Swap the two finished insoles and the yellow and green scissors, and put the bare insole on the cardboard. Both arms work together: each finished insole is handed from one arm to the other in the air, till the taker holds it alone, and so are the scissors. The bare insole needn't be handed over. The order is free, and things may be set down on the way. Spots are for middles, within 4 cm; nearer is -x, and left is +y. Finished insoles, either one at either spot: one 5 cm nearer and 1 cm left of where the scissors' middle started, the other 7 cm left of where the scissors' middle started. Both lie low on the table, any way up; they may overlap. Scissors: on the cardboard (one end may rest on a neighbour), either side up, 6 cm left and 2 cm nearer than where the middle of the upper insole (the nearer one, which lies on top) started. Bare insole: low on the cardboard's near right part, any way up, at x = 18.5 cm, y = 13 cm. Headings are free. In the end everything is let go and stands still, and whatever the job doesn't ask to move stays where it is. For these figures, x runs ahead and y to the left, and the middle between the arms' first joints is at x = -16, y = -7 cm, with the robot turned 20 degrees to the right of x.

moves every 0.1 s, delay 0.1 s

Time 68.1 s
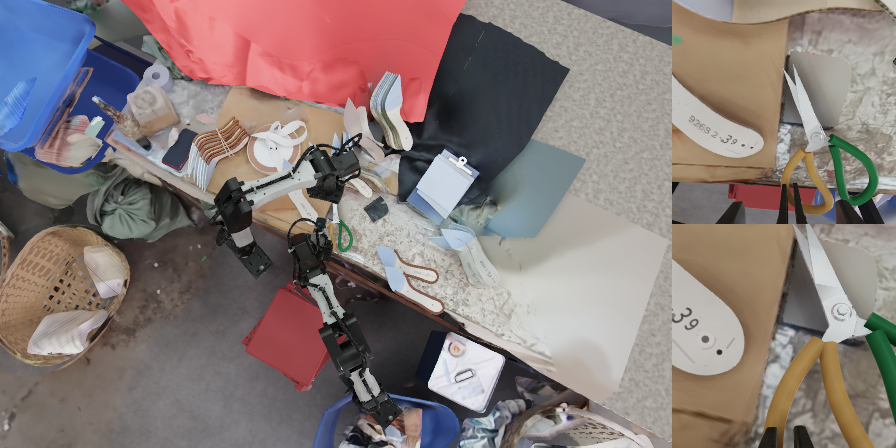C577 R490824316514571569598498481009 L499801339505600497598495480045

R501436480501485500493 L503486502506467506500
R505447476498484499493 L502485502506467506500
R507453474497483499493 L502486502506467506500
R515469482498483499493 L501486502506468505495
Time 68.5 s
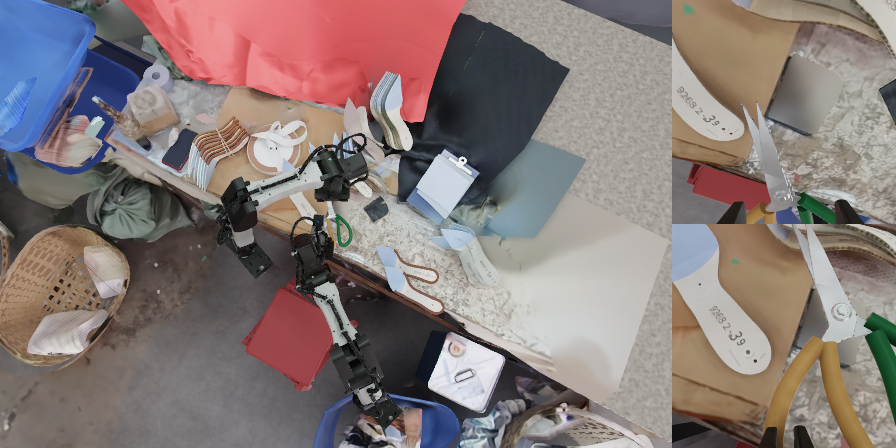C577 R490809313505570571600500494009 L502799339502600500600498504045

R520482490499485499493 L500487502506471505495
R521493495499487500493 L497488503506475505500
R515496499500488500493 L496489503506480505500
R506491501502489501493 L495491503506485504500
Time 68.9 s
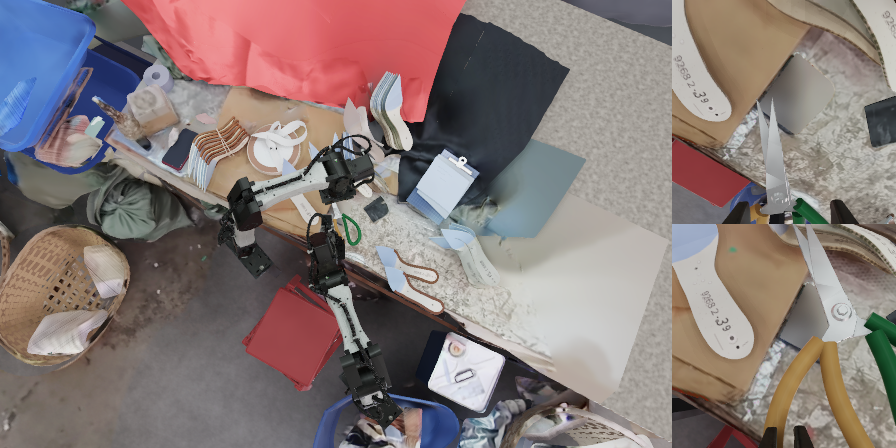C577 R498809312498574567600498506009 L505796339500600502595499530040

R501489503504490502493 L494491504505488504500
R500490504504491502493 L495491504505490504500
R501491505504493502493 L495491504505491504500
R502493506504494502493 L495492504505492504500
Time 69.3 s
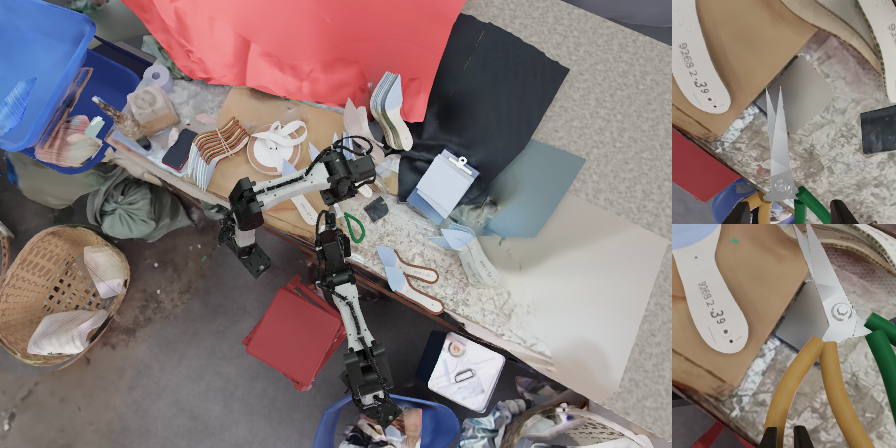C577 R499809313493575566599498512009 L505796339500600503593499537040

R502494507504494502493 L494493503505493504500
R500495507504494502493 L495492504505494503500
R499494506504496502493 L495492504505495503500
R497492505505497502493 L495493504505496503500
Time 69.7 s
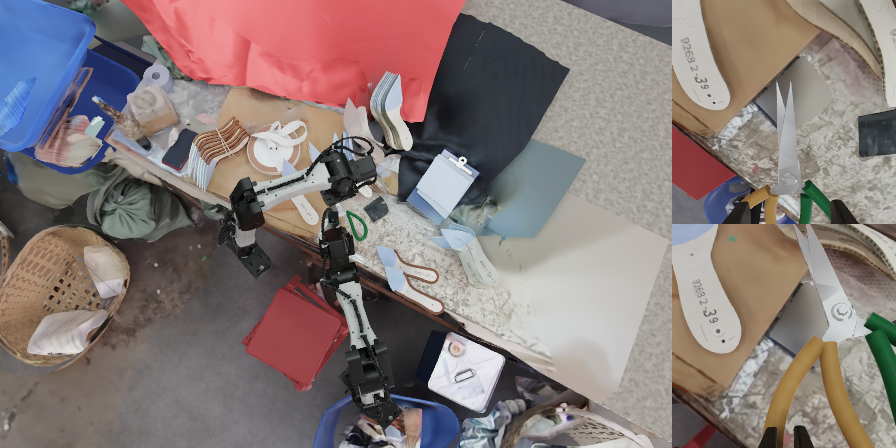C577 R502810314491575565599498515009 L506796339499600503591500541040

R496490504505497502493 L494493504505497503500
R496489504505498502493 L494493504505497503500
R497490503505498502493 L495494503504498503500
R497490503504498502493 L496496503502498502500
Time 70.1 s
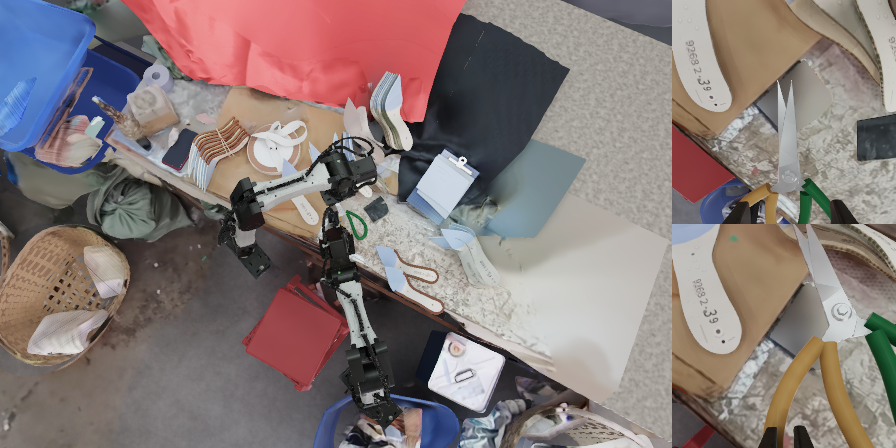C577 R501810314490575566599498517009 L505794340498600506590500543040

R497492502504498502493 L497498502
R498493501503499502493 L498500501
R500494500
R501494500
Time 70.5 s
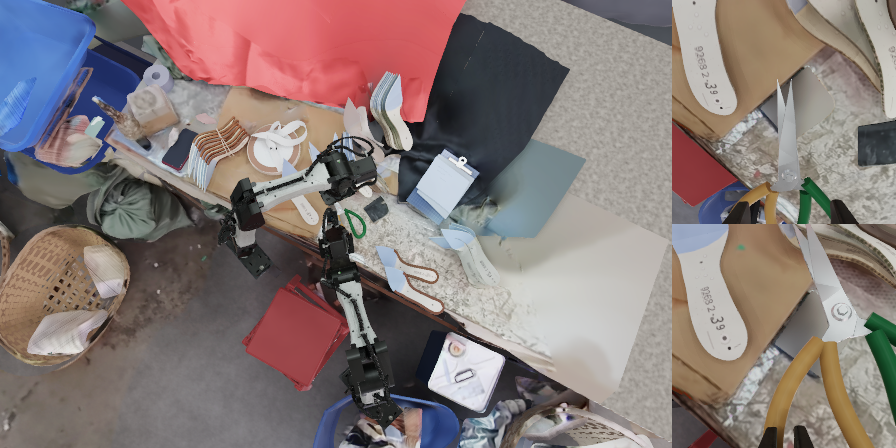C577 R500809315488573567598499518009 L504794340496600507590501544040

R501493500
R500493500
R500493499
R500493499
R500494499
R500494500
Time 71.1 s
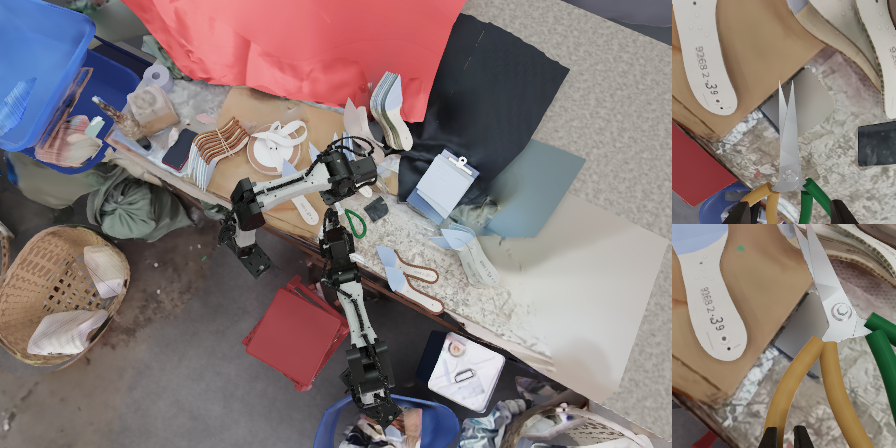C577 R501809315488573568598500518009 L504794340496600507590501544040

R500497500
hold
hold
hold
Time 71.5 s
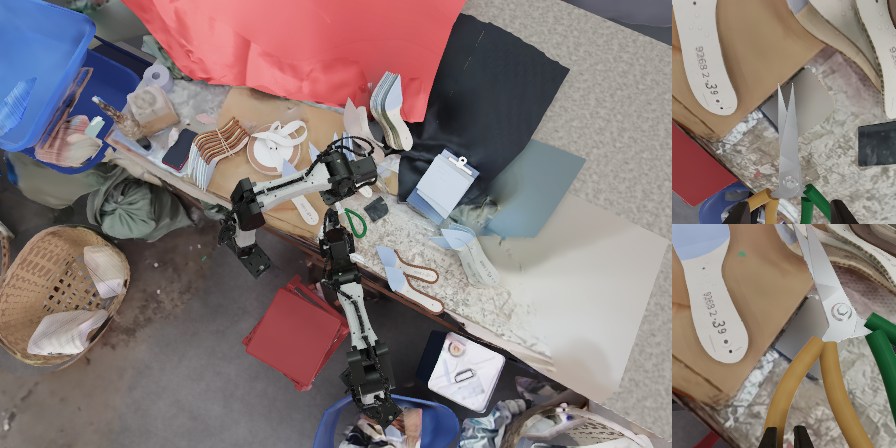C577 R501808315488572568598500518009 L504794340496600507590501544040

L501508500
L500515501
L500523502501500500506
L501529503501500499506
L504528505502500497505
L505527507502500496500
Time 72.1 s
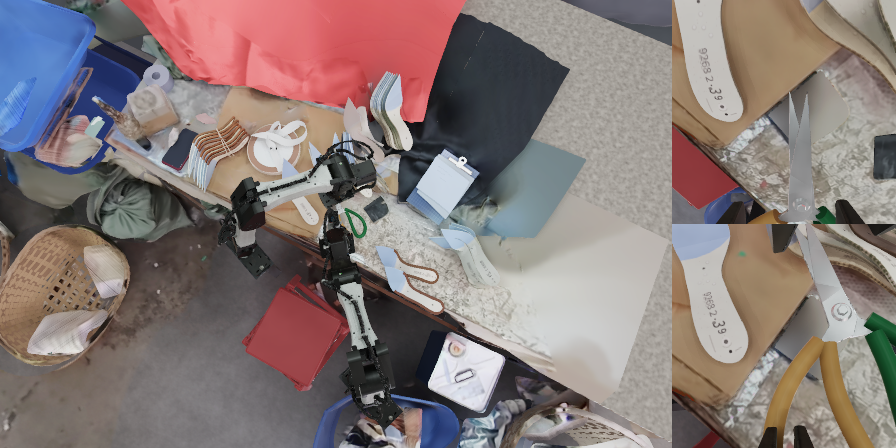C577 R501808315488572568598500518009 L502802339492600506590505544046

L506523508503500496500
L505521508503500495500
L505517507503500496500
L504514507502500496500
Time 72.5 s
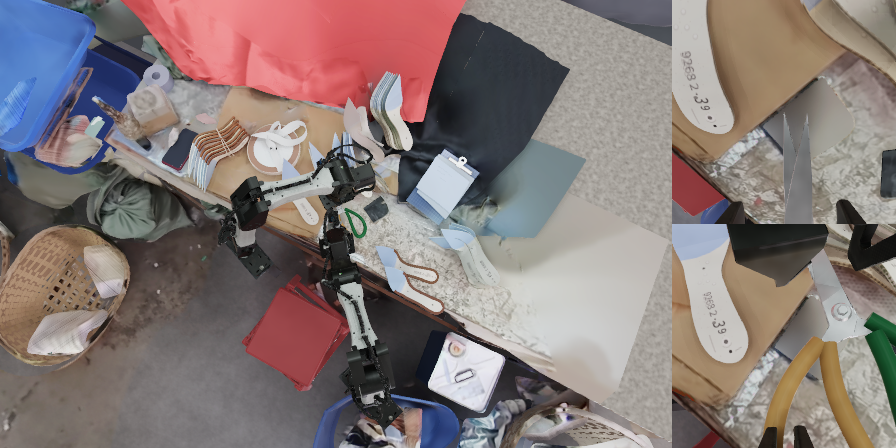C577 R501808315488572568598500518009 L503808340492600506589504544046

L504507506502500496500
L503506505502501497500
L501504504
L501504503
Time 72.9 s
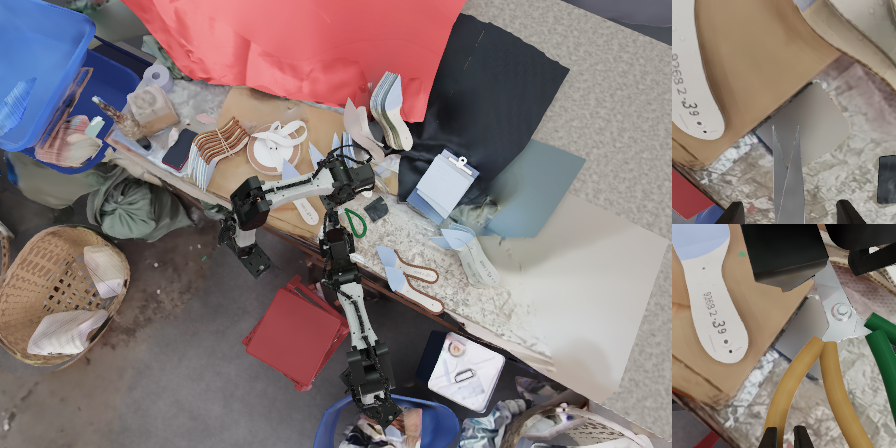C577 R501808315488572568598500518009 L504809341494600507589502545046

L500504503
L500504503
L500503503
L501500503
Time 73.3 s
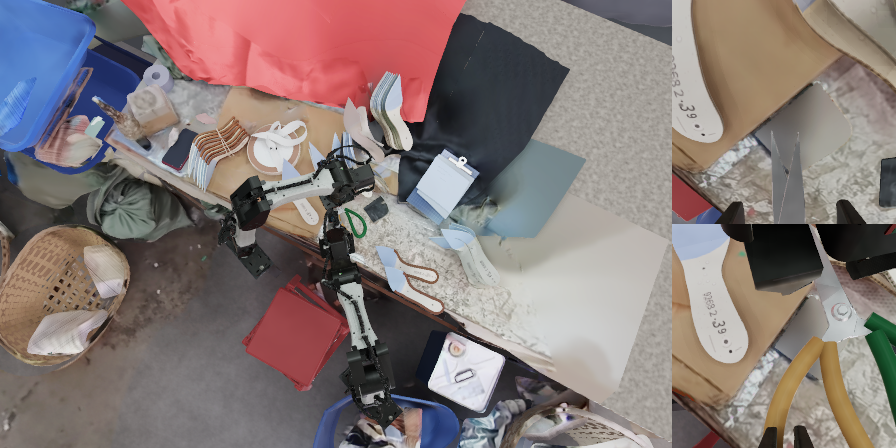C577 R501808315488572568598500518009 L503811341494600507590502544046

L501498502501500498460
L500496502501500499460
L499496501501500499473
L500496501501499499489
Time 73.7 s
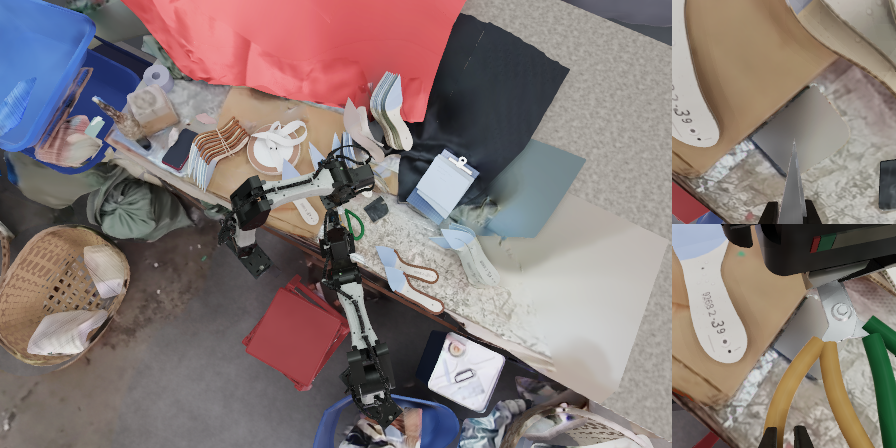C577 R501808315488572568598500518009 L504811341495600507590502543012

L500496501501499499489
L500496500501499499489
R499500499500500500523 L500496501
R499500499500500500523 L500496501
R500500499500500500517 L500497500
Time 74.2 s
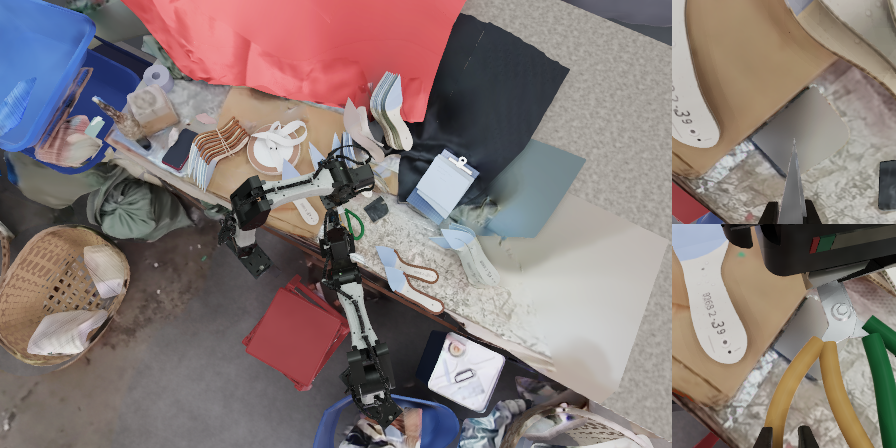C577 R501808315488572569598500518021 L504811341495600508590501543012

L500497499
R502496493 L501498498
R502490488 L501500498
R504481480 L497507504
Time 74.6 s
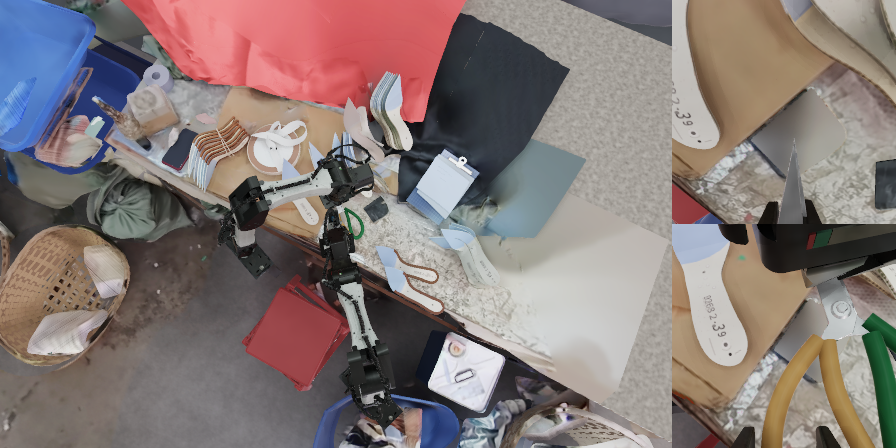C577 R501806315487570570598500518030 L503810342496600509590500544012

R505477473 L494513510
R506480474495500498500 L480515513499498500490
R505486477493500498500 L470513514499498499490
R503493481491500498500 L467508511499499498490
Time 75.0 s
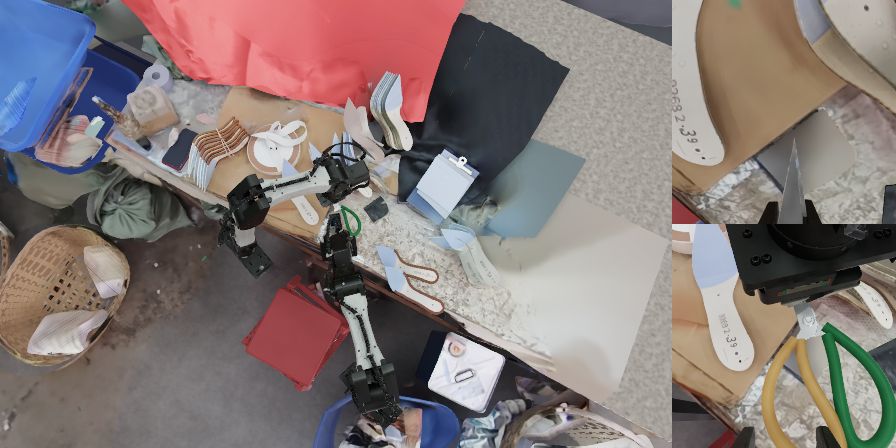C577 R502795311486567573598500518030 L499814345493599508588502548012

R502494486492500498500 L467505511500500497490
R501488490494500498500 L468506511500500498490
R501485492495500499500 L465509510499500499490
R500489493496500499500 L478507507
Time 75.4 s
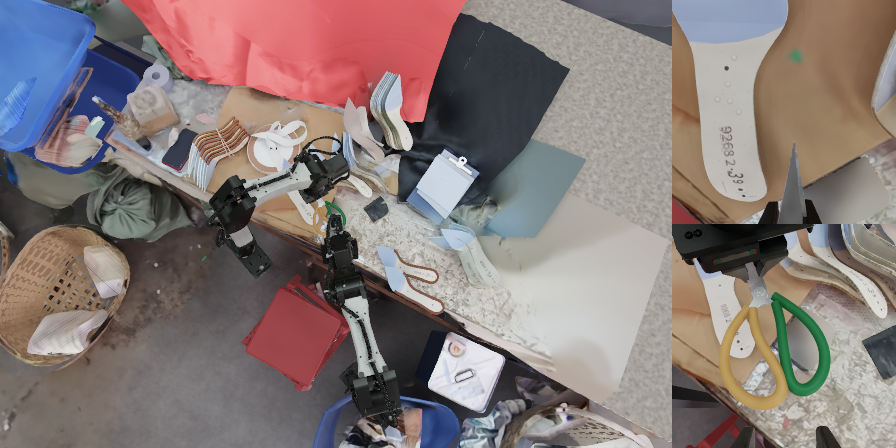C577 R502791309487570571598500518030 L485816349494600508585501553012

R500496493496500499500 L477507507499502499490
R500502492496500499500 L474508508500502498490
R500503493496500499500 L465510509499501499490
R500502494496500499500 L461510511499500499490
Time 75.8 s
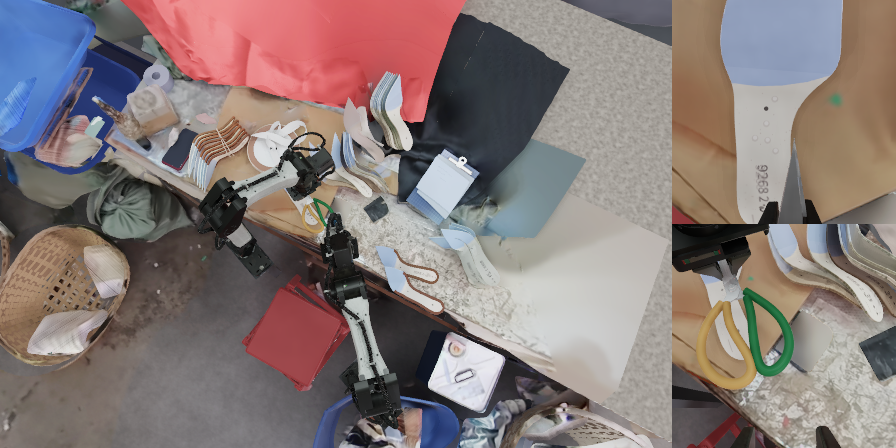C577 R502789309487570571598500518030 L472818352494600507582501558012

R500502494496500499500 L464510512499502499490
R500501495497500499500 L469510510499503499490
R499499497 L469511509499503499490
R499499498 L468512510499503498490
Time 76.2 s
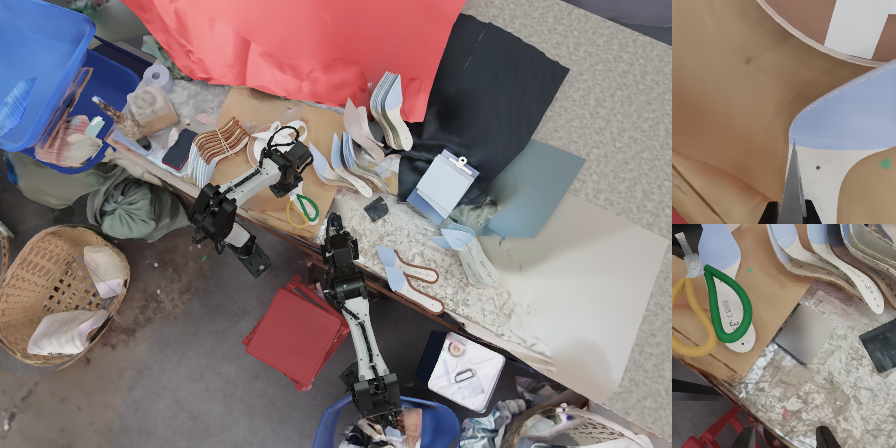C577 R503790307488572568598500518030 L459820355493600507579501562012

R499499499 L473510508499503498490
R499498500 L473511509499503498490
R500498501 L473511509499504498490
L470513510499503498490
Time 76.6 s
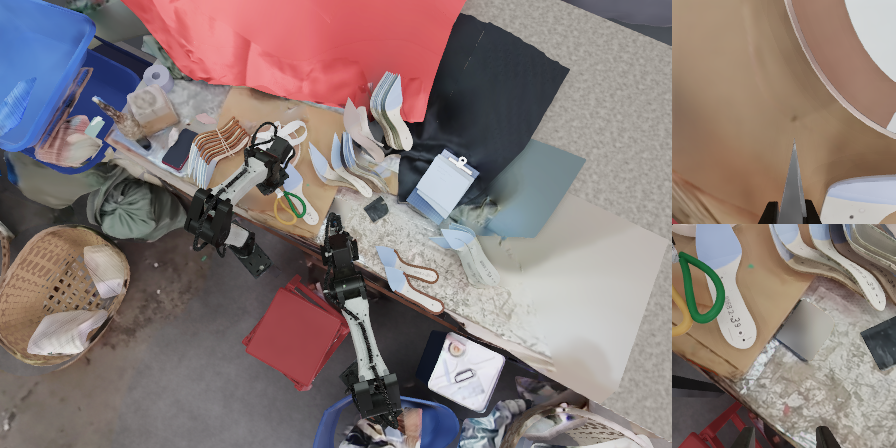C577 R502790307488572568598500518030 L448823358493600507576501565012

L470513509499503498490
L476512509499504497490
L480512509499505497490
L487514507499505497490
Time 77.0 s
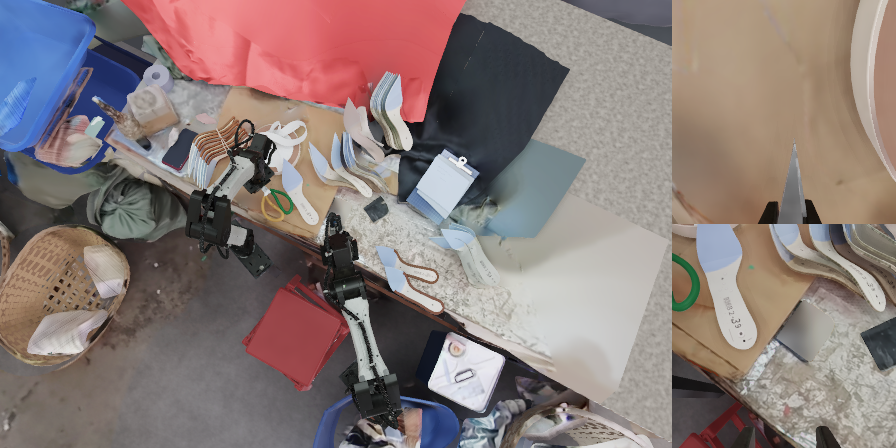C577 R502790307488572568598500518030 L436826361492599506573502569012

L492519505499506497490
L499522502498506497490
L502523502498505497490
L505520502497505497490
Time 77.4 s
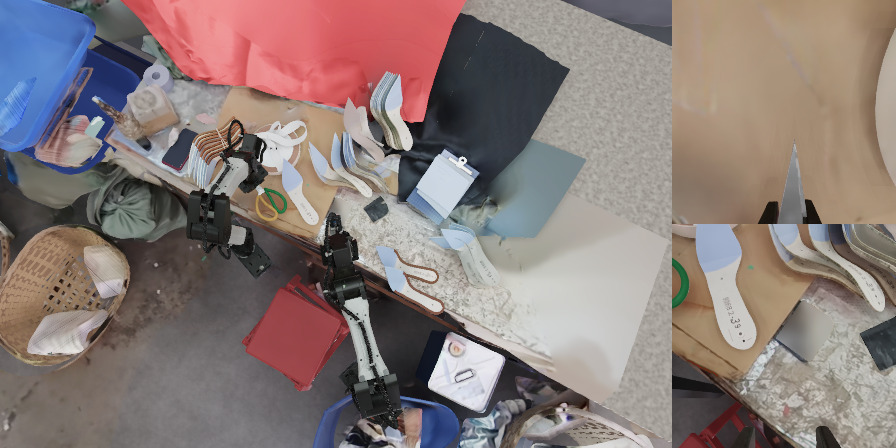C577 R502790307488572568598500518030 L433829362492599508573501568012

L506518501497504497490
L506514501497504497490
L505512499497503497490
L505511498496503497490
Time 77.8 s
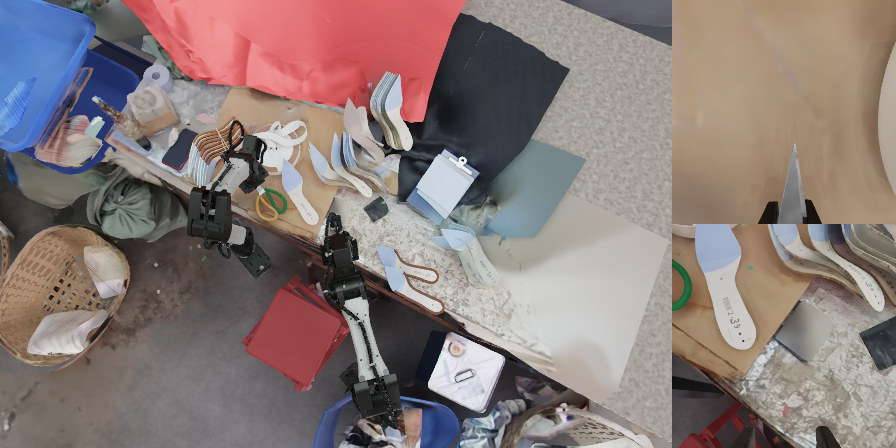C577 R503790307488572568598499518030 L433831363492599509574500567012

L505511497496503497490
L505510497495503497490
L505510496495503497490
L504508497496503498523
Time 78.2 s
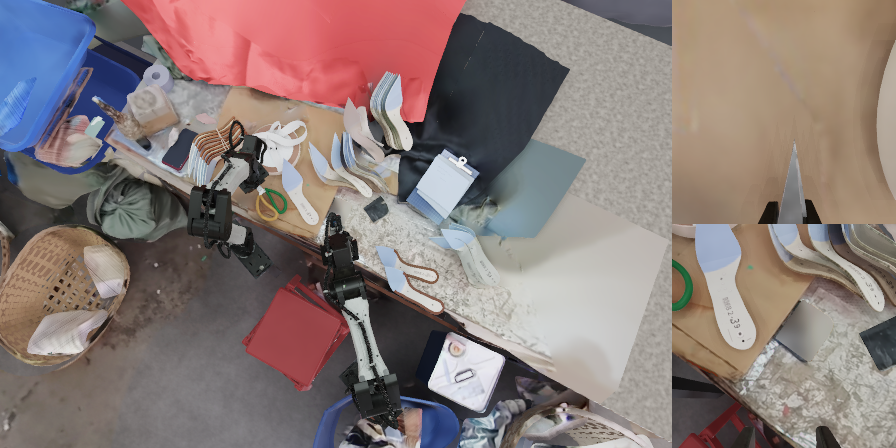C577 R503790307488572568598499518030 L433833362493599507575500567012

L504504499498502498523
L502502500499501499518
hold
L500489500
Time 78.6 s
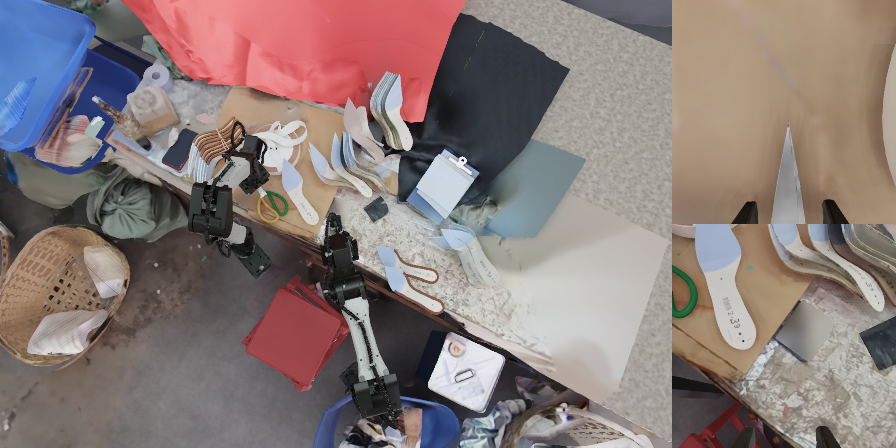C577 R503790307488572568598499518030 L434834362496600505576500565033

L501476499
L501465499
L501457499
L500458496
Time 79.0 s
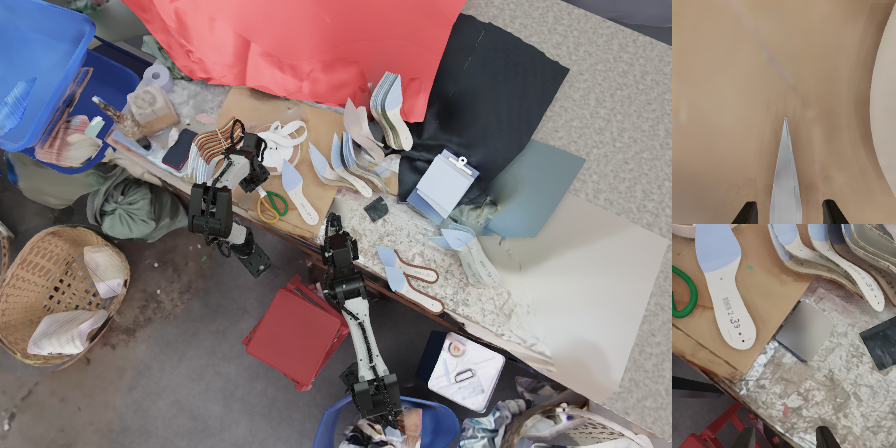C577 R503790307488572568598499518030 L434828364496600506576499565033

L500464492
L499474489
L499477490
L499478492
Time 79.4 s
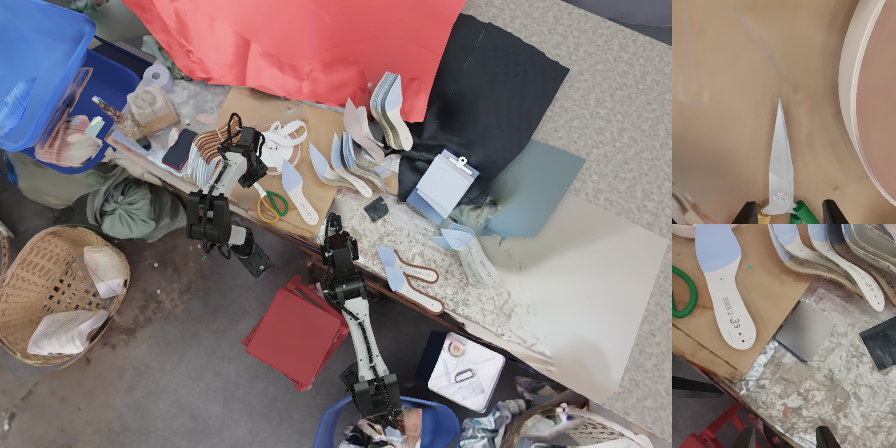C577 R503790307488572568598499518030 L434822363496600505576500565033

L500477495
L500477496
L500477496
L500478495
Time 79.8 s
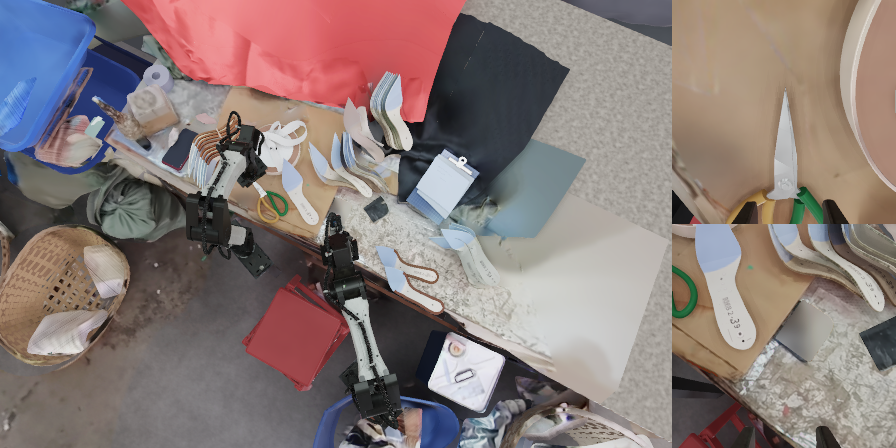C577 R503790307488572568598499518030 L434819363496600505576500565033

L500478495
L500480495
L500483495
L500486496
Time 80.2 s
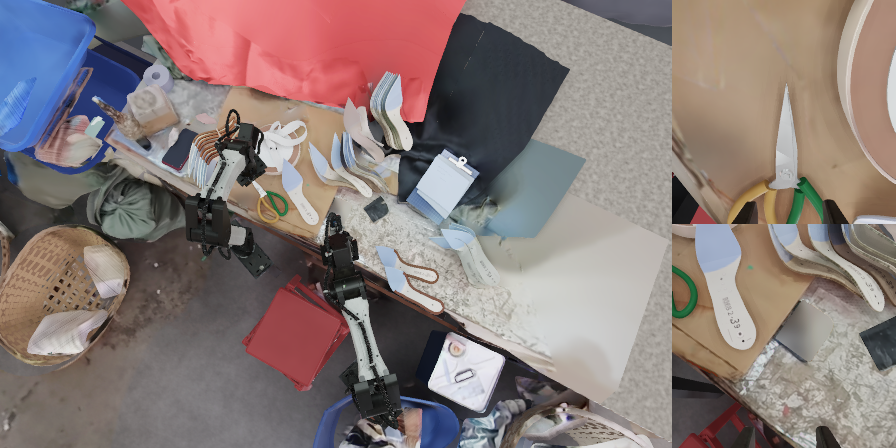C577 R503790307488572568598499518030 L434817363496600504576500565033

L500487496
L500487497
L500488498
L500493498
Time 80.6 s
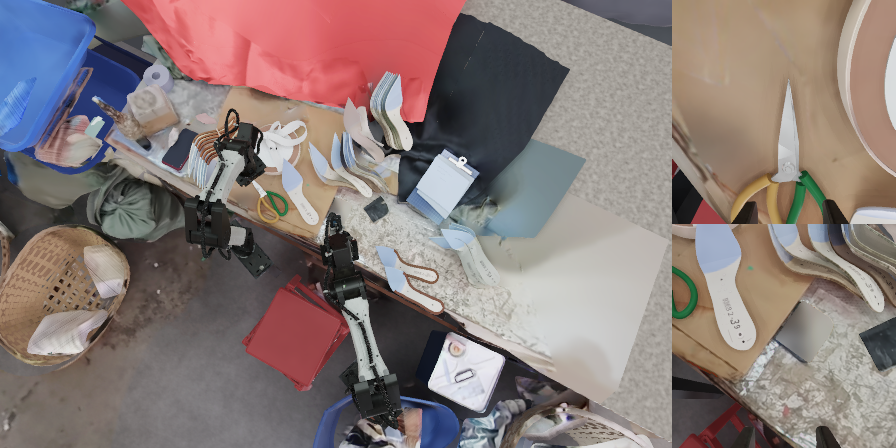C577 R502789307488572568598499518030 L434814362496600506576500565033

L500498498
hold
hold
hold
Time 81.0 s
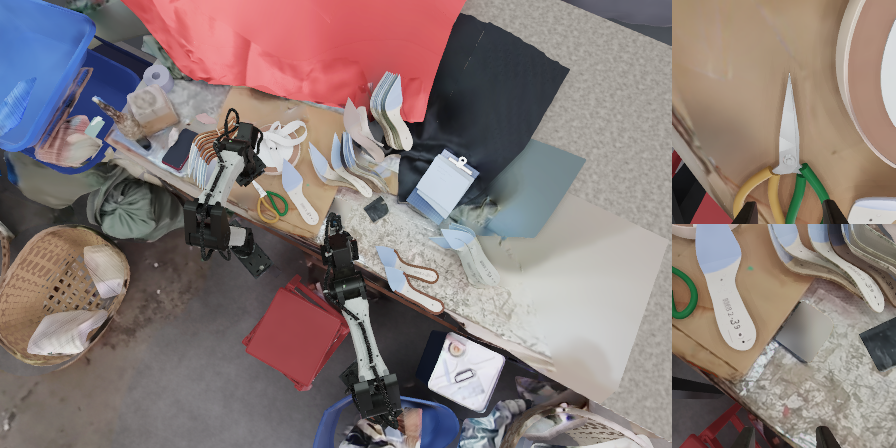C577 R502789307488572568598499518030 L434813361496600505576500565033

hold
hold
hold
hold
